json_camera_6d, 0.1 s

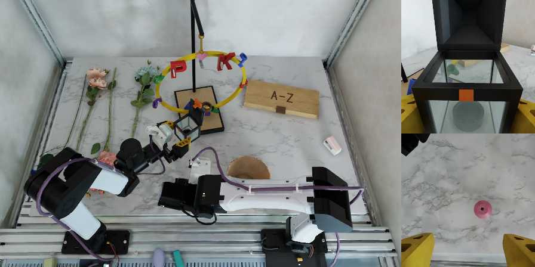R -23 159 858, -13 -4 99, 99 11 13, 58. L -61 -2 921, 77 -54 34, 64 67 -38, 61. Camera 950, 1 -50 -87
{"right": {"position": [-0.023, 0.159, 0.858], "rotation": [0.113, -0.993, -0.029, 0.985, 0.108, 0.134], "gripper": 0.058}, "left": {"position": [-0.061, -0.002, 0.921], "rotation": [0.028, -0.509, -0.861, 0.639, 0.671, -0.376], "gripper": 0.061}}

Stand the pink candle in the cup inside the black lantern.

{"right": {"position": [-0.018, 0.159, 0.858], "rotation": [0.104, -0.994, -0.041, 0.988, 0.098, 0.122], "gripper": 0.059}, "left": {"position": [-0.061, -0.002, 0.921], "rotation": [0.028, -0.509, -0.861, 0.639, 0.671, -0.376], "gripper": 0.021}}
